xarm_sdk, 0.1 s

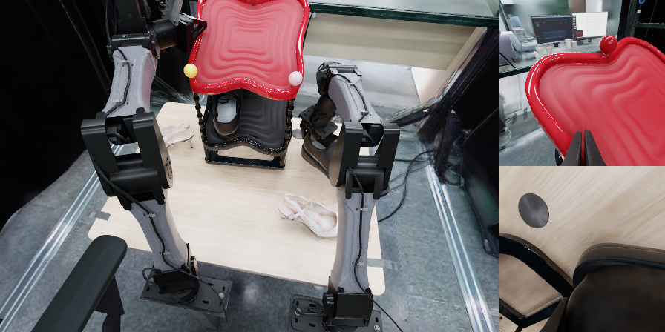R 477 -78 95, 10 16 -98, -61 -77 -19, 23. L 521 242 395, 85 -51 -14, -52 -85 -4, 4. Camera -121 0 700, 60 11 -79, 18 -98 0
right.set_servo_cartesian([476.9, -77.7, 95.0, -169.1, 1.4, -38.2])
right.set_gripper_position(212)
left.set_servo_cartesian([521.2, 241.5, 395.5, -164.8, -81.4, -46.6])
left.set_gripper_position(40)

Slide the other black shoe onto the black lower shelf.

right.set_servo_cartesian([479.6, -84.7, 109.7, -168.9, 1.9, -39.2])
right.set_gripper_position(0)
left.set_servo_cartesian([526.8, 244.4, 375.0, -182.6, -79.4, -28.6])
left.set_gripper_position(44)
